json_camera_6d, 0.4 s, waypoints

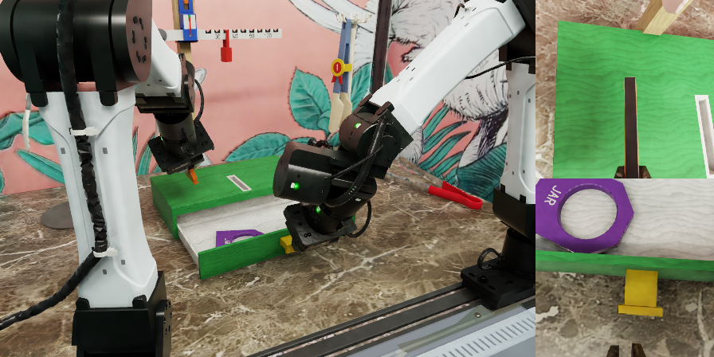R 53 108 651, -33 55 77, 86 -16 49, 7. L -159 -23 771, -6 44 90, 86 -43 27, 8. Camera 410, 0 -92 -38
{"right": {"position": [0.053, 0.108, 0.651], "rotation": [-0.389, -0.820, 0.420, 0.859, -0.157, 0.487], "gripper": 0.007}, "left": {"position": [-0.159, -0.023, 0.771], "rotation": [-0.502, -0.790, 0.351, 0.863, -0.429, 0.268], "gripper": 0.008}}

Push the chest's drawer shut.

{"right": {"position": [0.056, 0.120, 0.664], "rotation": [-0.368, -0.836, 0.407, 0.883, -0.177, 0.435], "gripper": 0.007}, "left": {"position": [-0.169, -0.023, 0.771], "rotation": [-0.503, -0.798, 0.333, 0.855, -0.401, 0.330], "gripper": 0.000}}
